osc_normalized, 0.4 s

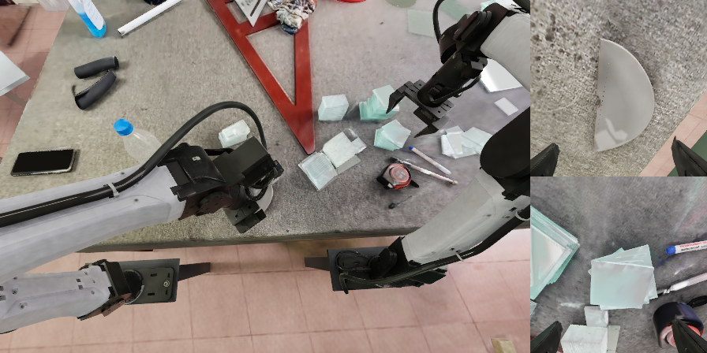R 368 -415 95, -2 1 -100, -83 -56 1, 92. L 175 25 66, 12 -18 -98, -86 -51 -1, 92. Camera 45 -8 557, 36 -4 -93, -5 -100 2

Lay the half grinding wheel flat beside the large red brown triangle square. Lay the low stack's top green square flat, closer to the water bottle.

[-0.002, 0.001, 0.002, 0.000, 0.000, 0.000, -1.00, 0.000, 0.001, -0.001, -0.004, -0.003, -0.002, -1.00]
